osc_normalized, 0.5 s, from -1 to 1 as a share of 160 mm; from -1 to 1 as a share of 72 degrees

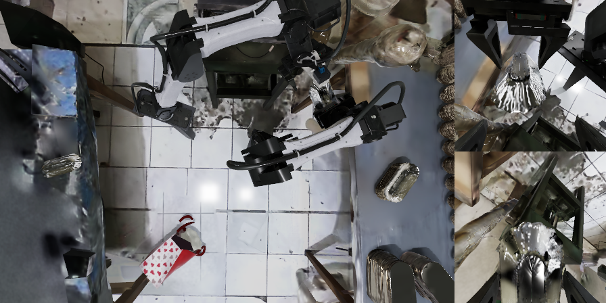R 175 -295 167, 54 20 -82, -74 57 -35, 67. L 211 -200 218, -27 -62 -74, -74 62 -26, 91. Camera -122 -42 860, 7 0 -100, 34 -94 3

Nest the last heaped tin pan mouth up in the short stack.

[-0.015, 0.047, 0.013, 0.017, -0.004, -0.025, 0.44, 0.000, 0.000, 0.000, 0.000, 0.000, 0.000, -1.00]
